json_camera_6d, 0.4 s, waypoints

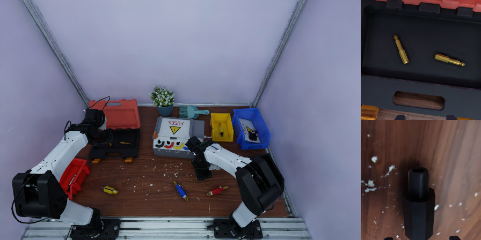R 100 275 853, 1 65 76, 24 73 -63, 46. L -369 93 866, -7 21 97, 99 -13 10, 34. Camera 877, -1 -64 -77
{"right": {"position": [0.100, 0.275, 0.853], "rotation": [0.970, -0.188, 0.154, 0.243, 0.734, -0.634], "gripper": 0.046}, "left": {"position": [-0.369, 0.093, 0.866], "rotation": [-0.149, -0.968, 0.201, 0.987, -0.132, 0.095], "gripper": 0.034}}

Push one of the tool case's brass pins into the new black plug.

{"right": {"position": [0.097, 0.292, 0.877], "rotation": [0.971, -0.190, 0.148, 0.240, 0.742, -0.625], "gripper": 0.047}, "left": {"position": [-0.369, 0.093, 0.866], "rotation": [-0.149, -0.968, 0.200, 0.987, -0.132, 0.095], "gripper": 0.034}}
